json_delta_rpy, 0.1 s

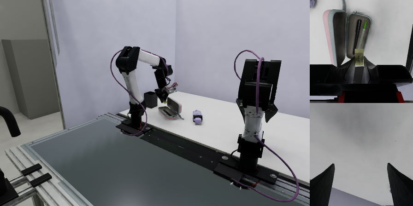R 214 -263 134, 40 21 -89, -66 74 -13, 93. L 229 283 105, 8 -30 -95, -95 28 -16, 20. Camera -708 -440 511, 72 61 -34, 65 -76 0

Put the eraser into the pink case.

{"left": {"position": {"x": -1.4, "y": -4.8, "z": -3.7}, "rotation": {"roll": 0.0, "pitch": -0.6, "yaw": -1.1}, "grip": 0.00}}
